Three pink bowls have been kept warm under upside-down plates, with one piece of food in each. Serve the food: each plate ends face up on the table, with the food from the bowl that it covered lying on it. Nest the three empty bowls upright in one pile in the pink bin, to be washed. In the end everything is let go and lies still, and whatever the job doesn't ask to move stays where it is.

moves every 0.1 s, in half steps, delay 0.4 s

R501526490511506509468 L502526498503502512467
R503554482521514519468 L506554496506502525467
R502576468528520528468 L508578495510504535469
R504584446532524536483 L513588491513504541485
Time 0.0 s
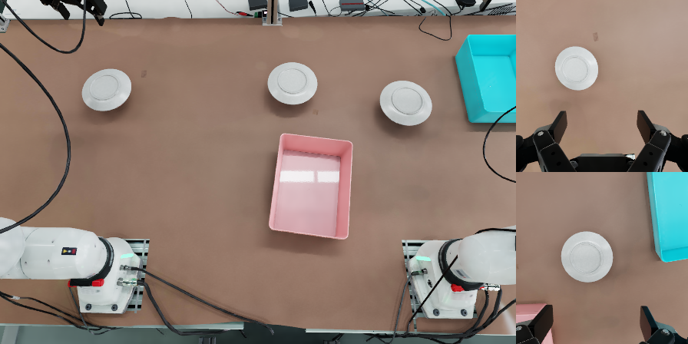C572 R640646397500600495598499481089e638591283 L384654401495600504598506483088e378591279

R503584434533524538500 L511588485513504543500
R499580430535524539500 L505582482515504543500
R497580432535522541500 L501578482515504543500
R495580433533520540500 L499574484515506543500
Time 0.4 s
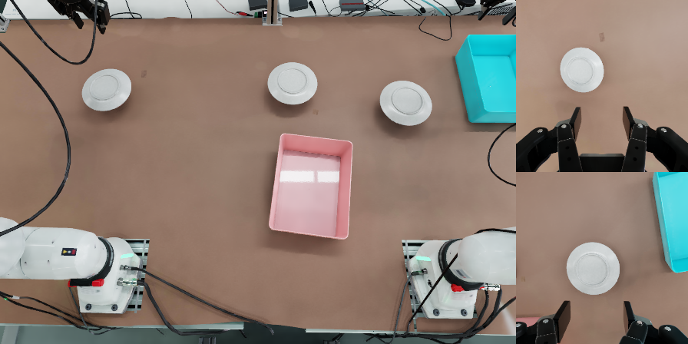C572 R641656399491599506596510475057e639590276 L385664402482598506597518482055e379591279

R496580438533520540500 L501574486513506543500
R498578444533520540500 L505576492513506543500
R498576448531518540500 L506580496513504541500
R496574450531518540500 L508584503513504541500
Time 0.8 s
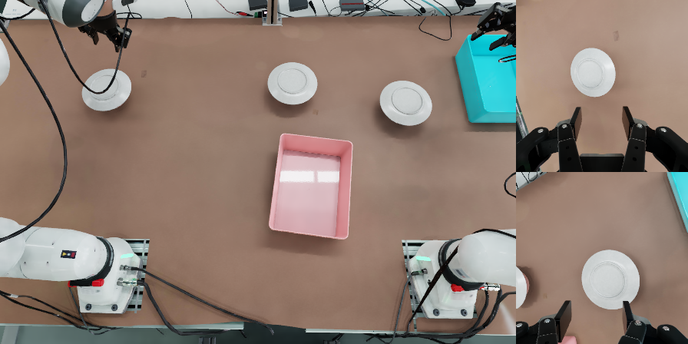C572 R642670393474594524588533467056e642588261 L387678400462592512590540482055e381591279

R493570453531516542500 L508586505511504541500
R491568455531516542500 L508584503511504543500
R491566457529516542500 L508582503511504543500
R493564459529516544500 L508578503511504545500
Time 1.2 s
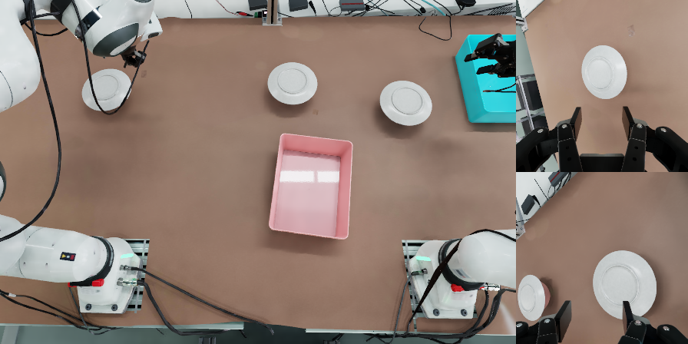C572 R644684387460582541576555465056e645588253 L388690398443580518579559484055e384592283

R495564464529514544500 L510576503511504545500
R496566468527514544500 L510576503511504545500
R500570472527512544500 L512576507511502545500
R504576478525512544500 L511574513511502545500
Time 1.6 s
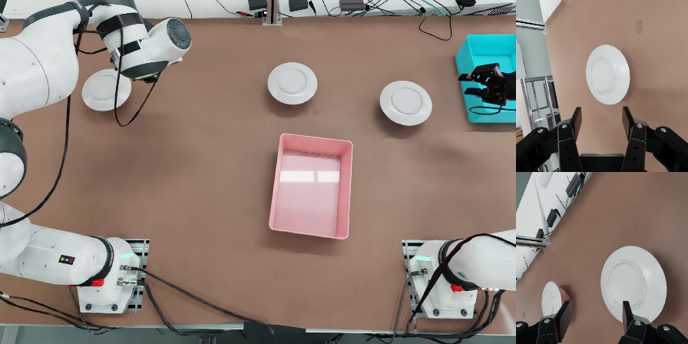C572 R644698381448565555559574468056e651589252 L389704397428566522565575485055e388597292

R509586483523510542500 L509576519511502543500
R513598485519510539500 L506578523511502543500
R515612489514506531500 L496576526511502541500
R515628491510504523500 L488574527511502539500
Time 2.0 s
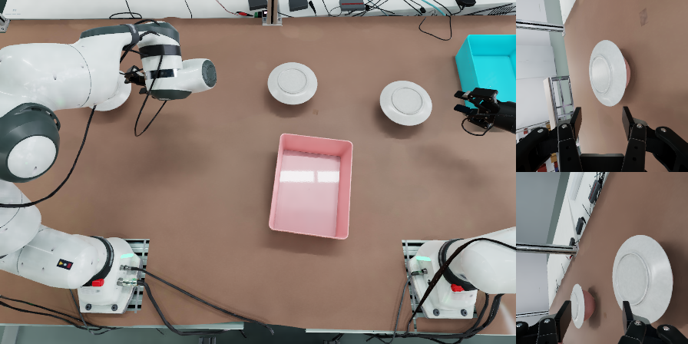C572 R643707374438541567535591477056e654590261 L390717394416549525547587487055e395605304

R516632499505500512500 L476562530512502533500
R514622505 L472546532510502527500
R509590511 L474526532511502519500
R507560519 L472512532509502515500
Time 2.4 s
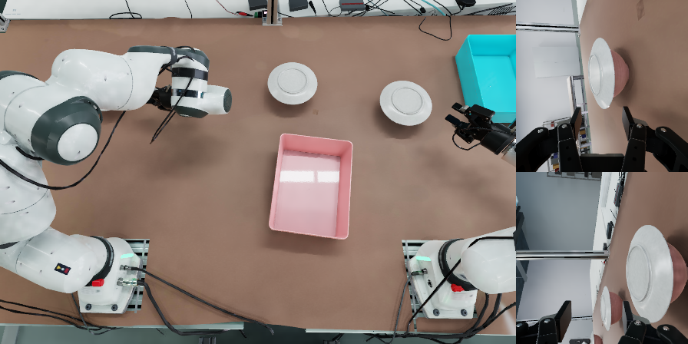C572 R643716370435518574513598487056e648596290 L390730394409531527529595490055e403618314

R506536525508502503500 L474500530507502513500
R506524525508504503500 L476496528507502511500
R507516521508506503500 L482494523507504509500
R505512520508506501500 L484494521505504508500
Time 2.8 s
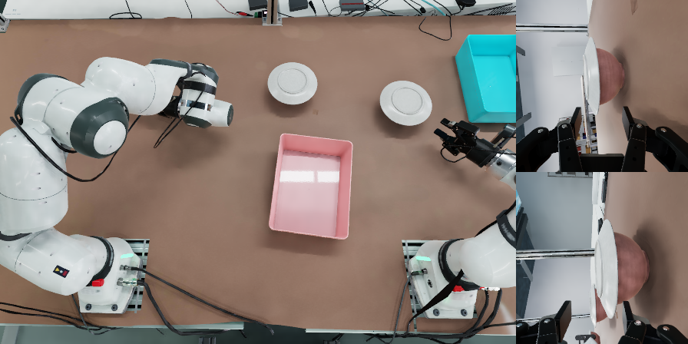C572 R643734368433518572511598485056e643611316 L385739396406521527520598493055e408628321

R500506522506504500500 L485494519506504506500
R498504524506504500500 L482494521504504506500
R496502526506504500500 L482492521504504504500
R496504526506504500500 L481494521504504504500
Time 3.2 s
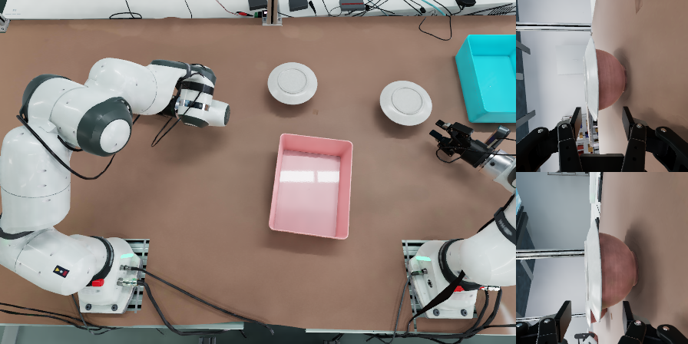C572 R643738370433517572510598486056e643616321 L382740397405518527517598494055e408630322

R494506526 L481496521504504502500
R499506520 L485498519504504502500
R501506516 L489500517
R505506514 L493500516
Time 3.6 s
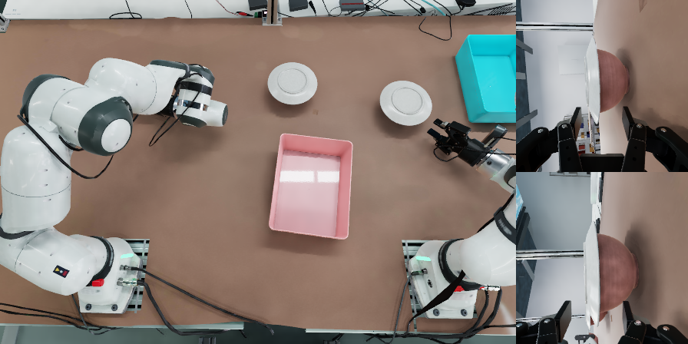C572 R641738372433516573510599487056e643617322 L380739398405517527516599494055e408630322

R507504513 L495500516502506500500
R507504513 L495500516502506500500
R505502512 L495500512
R505502510 L496500506
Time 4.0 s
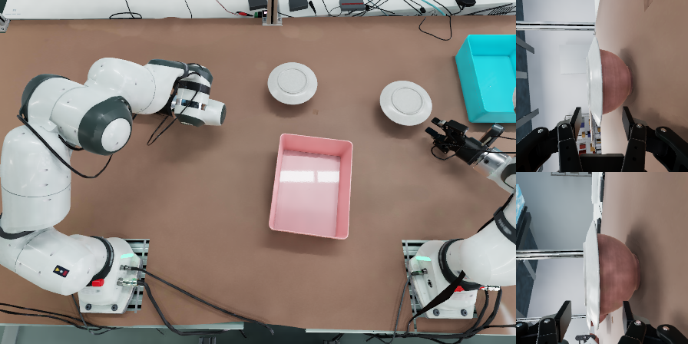C572 R640739373433516572510599488056e643617322 L378739399405516527515599495055e407630323

R504502506
R504500502
hold
hold
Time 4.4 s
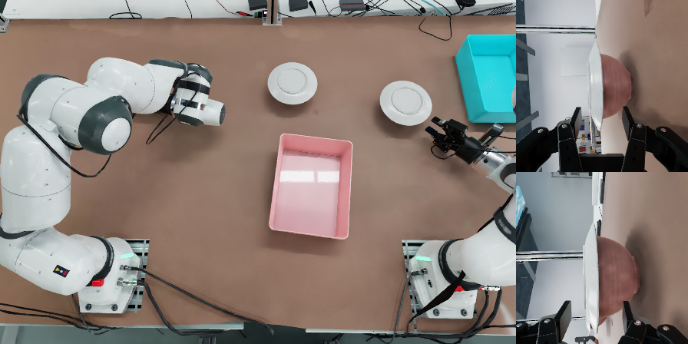C572 R641739374434515573510599488056e643617322 L378739401405516529515599495055e407631323

hold
hold
R496496500
R498498500
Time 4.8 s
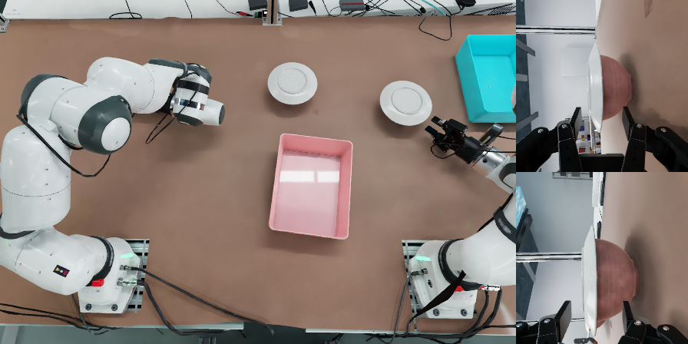C572 R641739375434515574510599489056e643618323 L378739401406516529515599495055e407631323

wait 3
R487500513 L484498505
R474500526 L465498510
R468500534 L455498513
R463500536 L449500512
R468502532 L455498511
R472502528 L463496507
R478500523494500498500 L474494504
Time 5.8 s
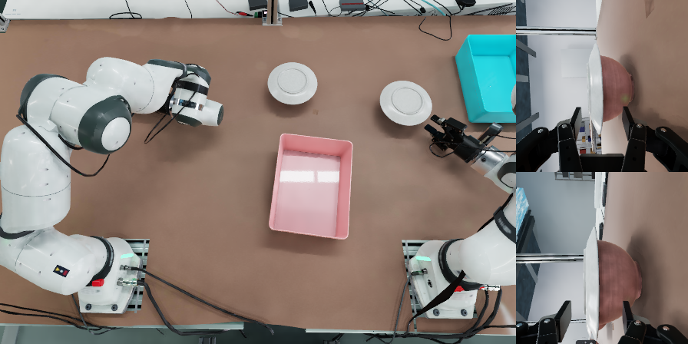C572 R640739376435514574509599490056e643618323 L376739402406515530514599495055e406631323

R483498519494500500500 L482492503
R487496513494500500500 L488492501
R489494511 L492490501502500502500
R491492509496500502460 L492490501502500502460
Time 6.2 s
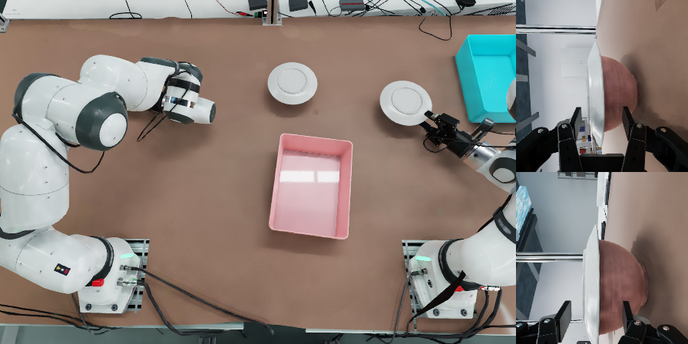C572 R635739381434513574510599492056e641618323 L369740404406515529514599495055e404631324

R491492509496502504460 L492488501502500504460
R491490507498502504460 L492488499502500506460
R491488507498502506460 L492486499502500506462
R494486506500500506475 L494486498504498506477
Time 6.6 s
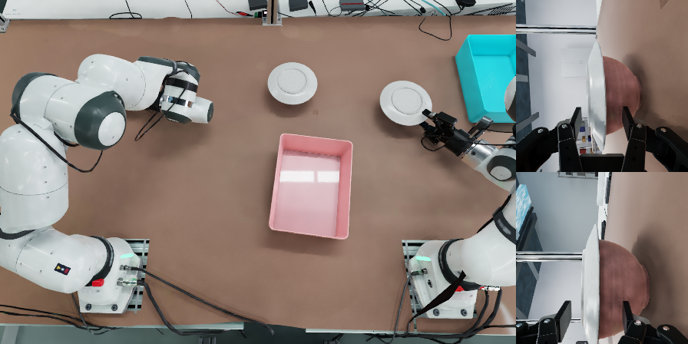C572 R634739382434513574510599492056e640618323 L368740404406515529514599495054e403630324

R496494502498500504484 L498494498502498506482
R498490502501500508485 L500488496503498512482
R500486500507500513485 L502482498505500518483
R502474500517500521490 L504472498510500529490
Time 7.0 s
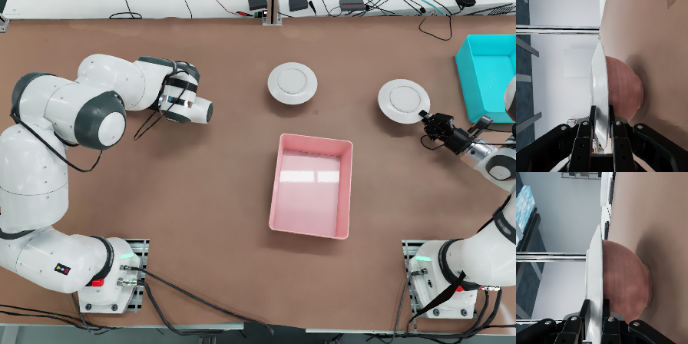C572 R634738383434510574508599494016e640618323 L367738404405513530512599496018e403630324

R506468498522500526488 L508464499511500539486
R508464495517500519491 L510454499510500531488
R506462494507500509494 L514450503507500521491
R500438496504498504495 L514436505503498510494
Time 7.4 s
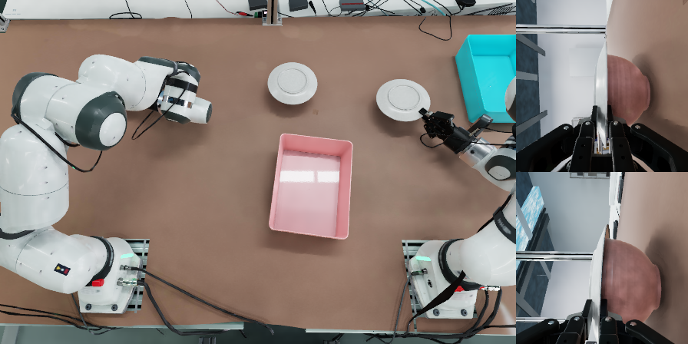C572 R632733384433502574502600499009e642620324 L365734404405506529505600498012e405631324

R494410498502496502495 L510410507504498506494
R509394481492492499495 L501398492498488500494
R523388460482486497495 L494396477491478491494
R536390442474484494495 L485404455485468485494
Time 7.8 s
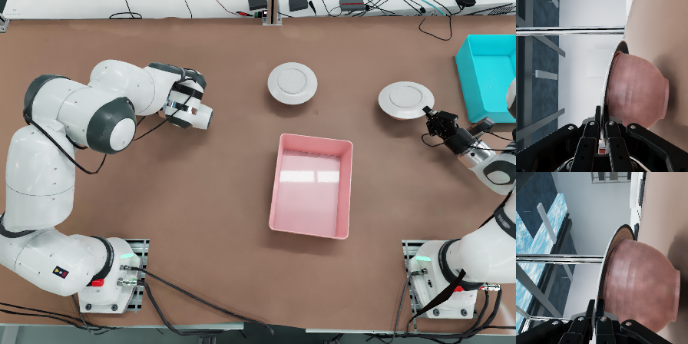C572 R634730383435492575495600506006e645622326 L366730403405495531495600501006e407632324

R541392433472484496495 L478418438483462479494
R543410427472486496495 L475436428482462477494
R542428423472486496495 L475452422480462473494
R542448421470486496495 L476468418480464473494
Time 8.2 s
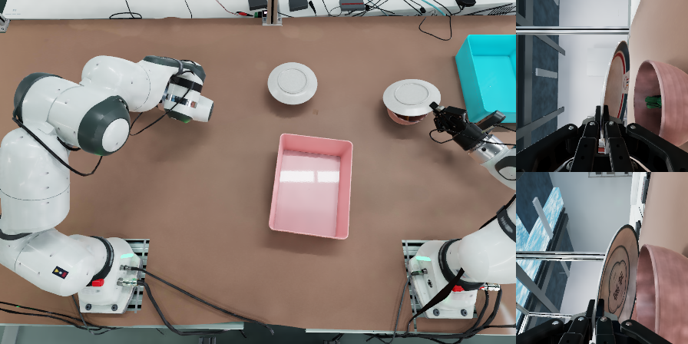C572 R639721382431498572498600501006e646613317 L367719404403497526497600501006e406626320

R544462423470486496495 L478476416480464471494
R545470425470486496495 L480484416480466471494
R549472427470486496495 L482486417478466468494
R555474430470486494495 L484488417478466468494
